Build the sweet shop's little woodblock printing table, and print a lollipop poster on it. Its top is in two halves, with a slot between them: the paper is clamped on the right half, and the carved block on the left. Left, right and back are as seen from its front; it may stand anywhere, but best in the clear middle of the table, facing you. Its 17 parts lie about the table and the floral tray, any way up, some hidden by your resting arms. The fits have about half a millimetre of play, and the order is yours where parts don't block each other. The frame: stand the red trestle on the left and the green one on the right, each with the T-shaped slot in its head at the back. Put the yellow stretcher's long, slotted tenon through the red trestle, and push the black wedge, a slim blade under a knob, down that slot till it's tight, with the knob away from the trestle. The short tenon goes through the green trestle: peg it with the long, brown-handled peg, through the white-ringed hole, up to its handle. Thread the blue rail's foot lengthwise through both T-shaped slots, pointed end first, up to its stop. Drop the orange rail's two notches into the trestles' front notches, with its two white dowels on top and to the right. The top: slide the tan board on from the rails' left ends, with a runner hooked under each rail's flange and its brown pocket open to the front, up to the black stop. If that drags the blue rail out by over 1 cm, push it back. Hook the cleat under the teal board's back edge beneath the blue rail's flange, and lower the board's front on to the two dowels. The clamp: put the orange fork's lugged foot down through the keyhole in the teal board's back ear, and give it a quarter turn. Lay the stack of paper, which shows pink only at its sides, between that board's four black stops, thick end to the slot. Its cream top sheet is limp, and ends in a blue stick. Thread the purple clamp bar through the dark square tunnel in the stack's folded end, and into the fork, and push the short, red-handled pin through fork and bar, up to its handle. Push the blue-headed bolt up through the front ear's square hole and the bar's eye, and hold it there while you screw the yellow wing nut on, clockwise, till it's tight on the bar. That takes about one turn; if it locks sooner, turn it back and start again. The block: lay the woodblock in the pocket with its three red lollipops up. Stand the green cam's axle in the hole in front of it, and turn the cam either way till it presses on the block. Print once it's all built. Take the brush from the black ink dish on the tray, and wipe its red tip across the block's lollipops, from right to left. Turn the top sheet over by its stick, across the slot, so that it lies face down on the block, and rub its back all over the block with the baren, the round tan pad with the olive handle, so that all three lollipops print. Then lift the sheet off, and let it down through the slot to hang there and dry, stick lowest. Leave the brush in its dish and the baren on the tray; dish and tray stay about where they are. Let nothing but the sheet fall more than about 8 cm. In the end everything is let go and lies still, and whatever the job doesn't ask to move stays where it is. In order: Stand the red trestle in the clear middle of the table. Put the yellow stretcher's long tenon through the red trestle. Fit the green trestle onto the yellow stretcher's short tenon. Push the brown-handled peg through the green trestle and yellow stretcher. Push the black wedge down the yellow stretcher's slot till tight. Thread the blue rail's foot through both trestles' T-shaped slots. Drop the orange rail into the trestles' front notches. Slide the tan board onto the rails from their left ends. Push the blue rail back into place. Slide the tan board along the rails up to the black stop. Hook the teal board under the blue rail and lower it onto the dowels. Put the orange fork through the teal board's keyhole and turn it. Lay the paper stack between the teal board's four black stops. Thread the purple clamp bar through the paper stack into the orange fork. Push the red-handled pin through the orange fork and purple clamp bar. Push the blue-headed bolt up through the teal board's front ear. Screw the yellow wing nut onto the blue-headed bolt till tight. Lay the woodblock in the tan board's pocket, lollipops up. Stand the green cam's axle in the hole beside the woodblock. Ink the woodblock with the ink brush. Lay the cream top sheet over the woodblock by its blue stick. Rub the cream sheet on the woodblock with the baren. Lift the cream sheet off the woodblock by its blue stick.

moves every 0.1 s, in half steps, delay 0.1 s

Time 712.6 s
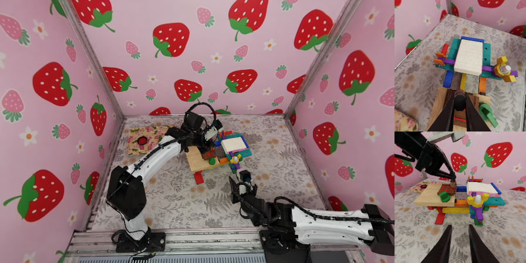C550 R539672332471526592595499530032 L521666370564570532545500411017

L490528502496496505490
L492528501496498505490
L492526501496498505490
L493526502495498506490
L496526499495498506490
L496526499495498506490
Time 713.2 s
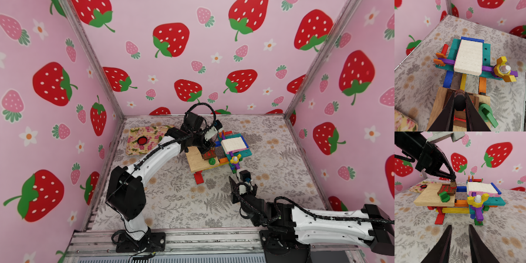C550 R539672332471526592595499530032 L521666370564569533545500411017

L494526500495498506490
L494524500495498506490
L494524500495498506490
L494524500495498506490
L493524499495498506490
L494524498493498505490
L494524498493498505490
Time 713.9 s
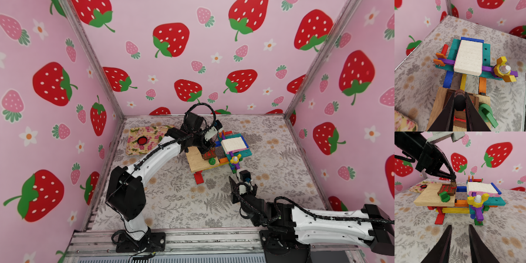C550 R539672332471526592595499530032 L521666370565569533545500411017

L497524497493498505490
L497524497493498505490
L495524496493498505490
L494524498493498505490
L486522501495498503490
L477520502
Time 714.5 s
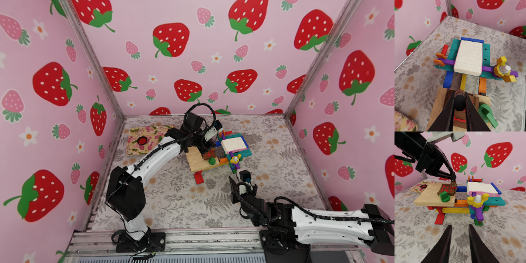C550 R539672332471526592595499530032 L521666370565568533545500411017

L470520498
L463520495495498506490
L457520492496496507490
L450518492495496509490
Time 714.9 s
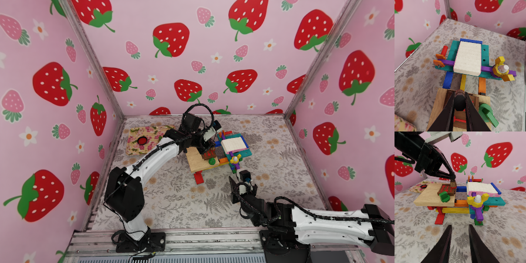C550 R539672332471526592595499530032 L520666369568565533543500410017

L442520491494494510490
L439520488493494512490
L442520485493494512490
L448520485491494514490
